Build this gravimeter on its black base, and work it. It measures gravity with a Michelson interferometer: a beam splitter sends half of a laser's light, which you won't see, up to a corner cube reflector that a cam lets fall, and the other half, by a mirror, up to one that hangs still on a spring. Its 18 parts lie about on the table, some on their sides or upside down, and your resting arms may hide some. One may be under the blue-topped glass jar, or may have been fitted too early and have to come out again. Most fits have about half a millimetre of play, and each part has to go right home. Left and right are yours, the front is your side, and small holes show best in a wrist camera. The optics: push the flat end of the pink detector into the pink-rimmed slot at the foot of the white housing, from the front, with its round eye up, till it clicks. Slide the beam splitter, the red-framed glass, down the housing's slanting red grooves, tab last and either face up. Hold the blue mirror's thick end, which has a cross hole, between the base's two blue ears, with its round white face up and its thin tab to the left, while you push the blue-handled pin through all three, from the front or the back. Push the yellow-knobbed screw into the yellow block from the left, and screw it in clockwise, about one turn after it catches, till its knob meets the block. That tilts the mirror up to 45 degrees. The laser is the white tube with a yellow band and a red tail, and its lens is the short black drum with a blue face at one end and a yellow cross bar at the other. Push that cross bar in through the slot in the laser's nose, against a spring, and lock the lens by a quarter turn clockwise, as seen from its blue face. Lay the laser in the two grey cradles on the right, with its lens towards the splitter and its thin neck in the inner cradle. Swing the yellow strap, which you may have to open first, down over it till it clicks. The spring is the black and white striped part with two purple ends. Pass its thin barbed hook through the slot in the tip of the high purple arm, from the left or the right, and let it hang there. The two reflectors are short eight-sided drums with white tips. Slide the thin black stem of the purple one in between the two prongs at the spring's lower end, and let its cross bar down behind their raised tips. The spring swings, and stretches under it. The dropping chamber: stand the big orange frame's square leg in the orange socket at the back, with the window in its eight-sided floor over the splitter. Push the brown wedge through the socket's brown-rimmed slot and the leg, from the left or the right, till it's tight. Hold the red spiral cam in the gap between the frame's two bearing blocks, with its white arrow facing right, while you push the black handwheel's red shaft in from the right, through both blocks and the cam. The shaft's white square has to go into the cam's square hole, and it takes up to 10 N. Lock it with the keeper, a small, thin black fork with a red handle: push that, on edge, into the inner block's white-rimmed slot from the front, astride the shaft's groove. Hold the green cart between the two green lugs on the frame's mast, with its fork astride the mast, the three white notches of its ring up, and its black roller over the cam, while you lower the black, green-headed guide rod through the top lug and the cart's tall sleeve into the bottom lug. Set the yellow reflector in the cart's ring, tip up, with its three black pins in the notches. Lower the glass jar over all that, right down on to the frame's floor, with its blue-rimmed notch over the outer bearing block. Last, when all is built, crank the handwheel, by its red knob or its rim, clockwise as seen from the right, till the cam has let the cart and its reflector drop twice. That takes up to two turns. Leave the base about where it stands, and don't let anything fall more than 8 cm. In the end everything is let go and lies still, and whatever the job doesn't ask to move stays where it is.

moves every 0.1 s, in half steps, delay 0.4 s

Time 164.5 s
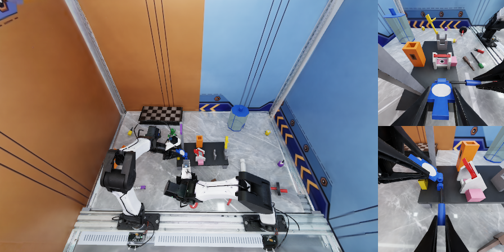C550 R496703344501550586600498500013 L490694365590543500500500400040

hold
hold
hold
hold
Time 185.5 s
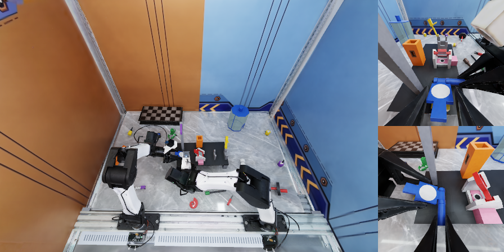C550 R495703355499554584600501500013 L489699365595531501501500400048

R501502503503500499509 L458486498
R501502503503502499507 L440480503498496503500
R496500495 L439482497491494506500
R494494477 L437476511489488512500
R495484465 L437474518488484518500
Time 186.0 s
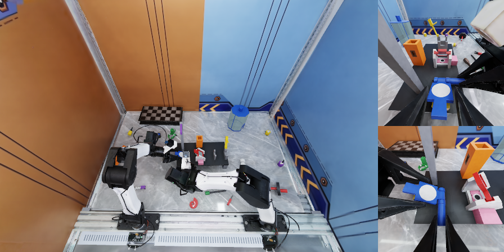C550 R496703356500554584600500500019 L488698366595532502502500400048

R496474452 L424460531489476524500
R497464440 L414446538491472528500
R498462453 L401432539494466530500
R500464471500500507500 L397424534494462530500
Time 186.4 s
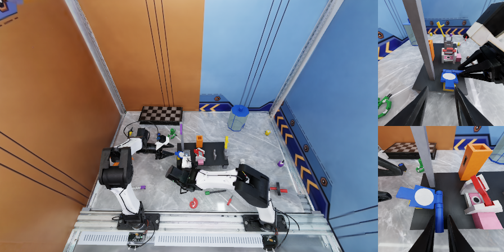C550 R496703357502553585600499498022 L477693370594534508508501400048

R503464488502502508500 L395424523493458529500
R501464491501500510500 L393426519488456528500
R501464491501500510500 L388430519488452525500
R498466492501500510500 L387432518488448525500
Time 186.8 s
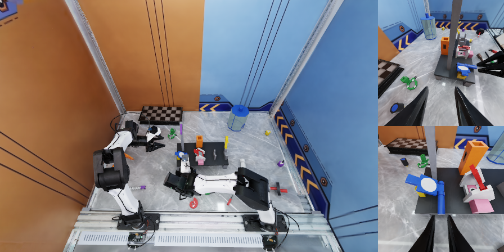C550 R496704350502554584600495500022 L463684380587544523524503403048

R500472493502500508500 L383438520489442524500
R499488494 L379438525490438522500
R499500494 L376448541495434518500
R498506496 L372458554498432513500
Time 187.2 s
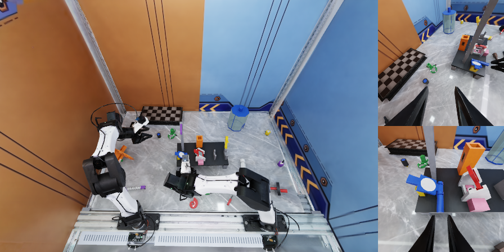C550 R496701350502554584600496500022 L445671386573554542545508411048

R498504496 L378490570499434509500
R499504497 L384516586499436504500
R500504500 L399558596498442499500
R500504500 L410584601498446496500
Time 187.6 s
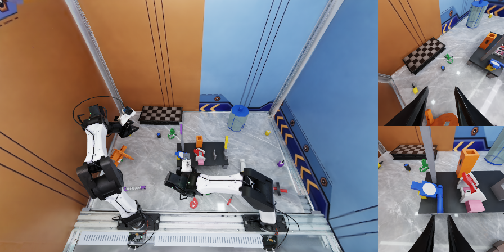C550 R496698350501553585600500499022 L426662391553561559568510428048

R500504500 L421602592498450496500
R500504500 L429614584498454496500
R500504500 L437624571498456496500
R500504500 L440630563499458497500
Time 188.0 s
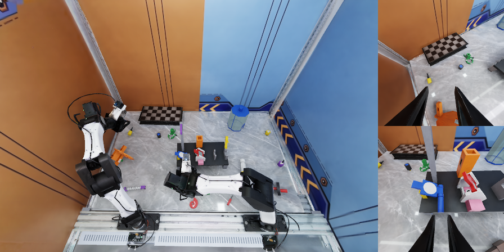C550 R496698349501553585600500499022 L412665402534563570586510449048

R500504500 L450632546497462501500
L458632534497466501500
L470622516493474500500
L479612505490480501500
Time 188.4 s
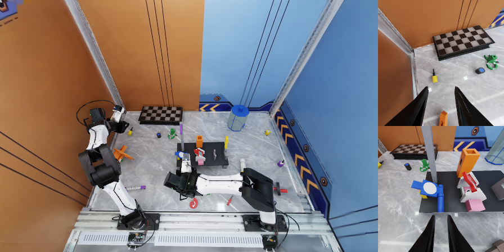C550 R496698349501553585600500499022 L402685412522566572595503468048

L487570505496486502500
L491536506499490504500
L492512509503492507500
L493506510503494507500
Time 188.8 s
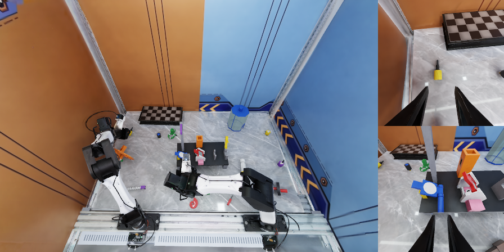C550 R496698349501553585600500499022 L398706414515571569598498481048

L496508507501496506500
L497510505501496506500
L499510504
L502510501
